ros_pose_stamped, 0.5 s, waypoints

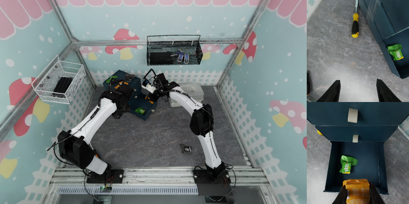R 467 62 166, 31 59 -74, 87 -49 -2, 30. L 317 237 206, 37 26 -89, 56 -83 -1, 57. Camera -136 30 859, 63 0 -78, 0 -100 0
right_pose: {position: {x: 0.4671, y: 0.0624, z: 0.1656}, orientation: {x: -0.807, y: -0.469, z: -0.304, w: 0.191}}
right_gripper: {position: 0.0304}
left_pose: {position: {x: 0.3165, y: 0.2368, z: 0.2063}, orientation: {x: -0.930, y: -0.284, z: -0.222, w: 0.074}}
left_gripper: {position: 0.0575}

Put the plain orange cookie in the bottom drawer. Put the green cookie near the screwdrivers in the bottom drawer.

right_pose: {position: {x: 0.5026, y: 0.0880, z: 0.1417}, orientation: {x: -0.822, y: -0.425, z: -0.335, w: 0.178}}
right_gripper: {position: 0.0000}
left_pose: {position: {x: 0.3179, y: 0.2371, z: 0.2075}, orientation: {x: -0.929, y: -0.285, z: -0.224, w: 0.075}}
left_gripper: {position: 0.0581}
